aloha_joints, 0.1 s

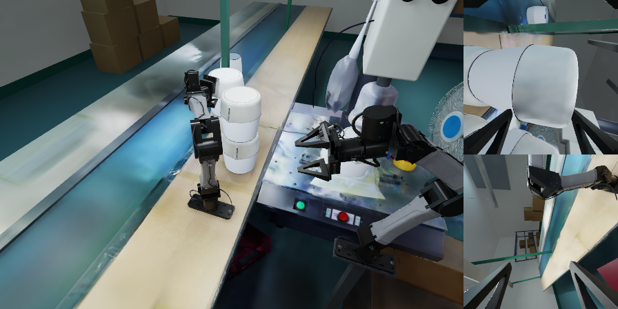R joints 106 62 95 -46 0 87, -91 -13 477, -29 93 -24, 11 -22 -97, 91. L joints 34 75 72 -15 42 -79, 386 444 356, 96 -14 -25, 25 -2 97, 92. Camera -615 -27 910, 70 28 -65, 36 -93 0
[0.602, 1.312, 1.261, -0.259, 0.731, -1.373, 1.00, 1.858, 1.080, 1.655, -0.806, 0.003, 1.514, 0.99]

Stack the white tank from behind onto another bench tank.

[0.602, 1.299, 1.253, -0.268, 0.732, -1.372, 1.00, 1.858, 1.080, 1.655, -0.806, 0.003, 1.514, 1.00]
